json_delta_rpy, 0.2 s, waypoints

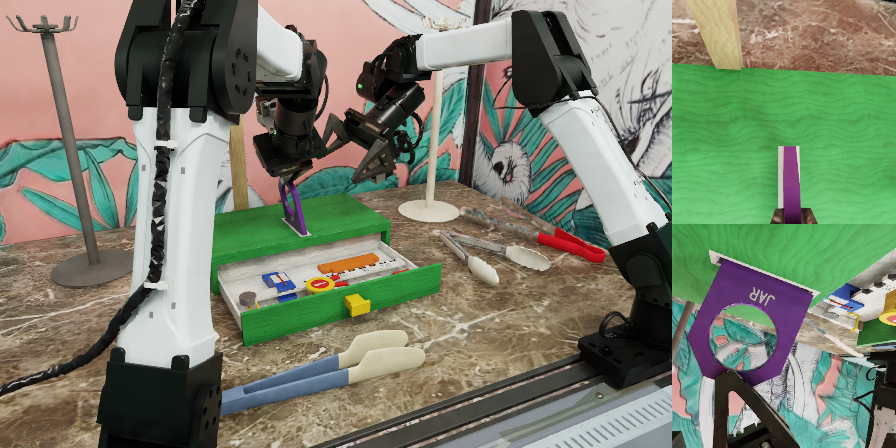R 422 -44 182, -10 79 -60, -93 -29 -23, 93. L 446 45 164, 62 -8 -78, 5 -99 15, 8. Camera -320 291 410, 84 -37 -38, -40 -91 0

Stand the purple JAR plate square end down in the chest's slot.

{"right": {"position": {"x": 0.0, "y": 0.0, "z": 0.1}, "rotation": {"roll": 0.0, "pitch": 0.1, "yaw": 0.0}}, "left": {"position": {"x": 3.3, "y": -3.9, "z": -8.0}, "rotation": {"roll": 3.1, "pitch": -0.3, "yaw": 0.0}, "grip": 0.00}}
